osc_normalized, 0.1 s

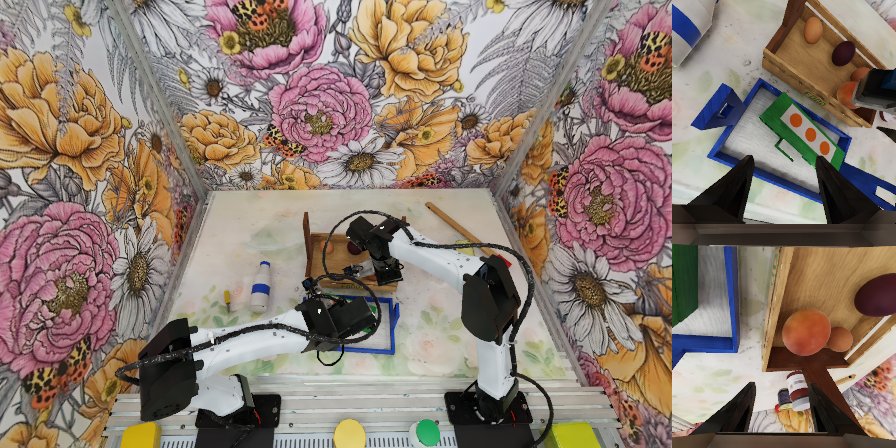R 334 -87 102, 25 -24 -94, 96 17 21, 57. L 197 76 122, 58 -3 -81, 40 -86 32, 63. Camera -126 71 889, 63 -1 -78, -1 -100 0

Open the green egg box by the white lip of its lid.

[0.100, 0.063, 0.003, -0.016, 0.028, 0.123, -0.20, -0.023, -0.010, -0.014, 0.046, -0.094, -0.100, -0.33]
